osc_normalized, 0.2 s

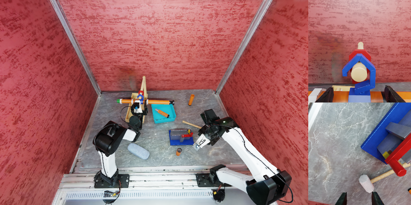R 195 -248 167, 17 2 -99, 76 64 14, 32. L 451 146 214, 98 -5 21, -6 -100 3, 65. Camera -116 51 888, 64 0 -77, -1 -100 0

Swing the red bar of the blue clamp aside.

[0.000, 0.000, 0.000, 0.000, 0.000, 0.000, 0.31, -0.062, 0.004, 0.008, -0.004, 0.001, 0.001, -0.40]
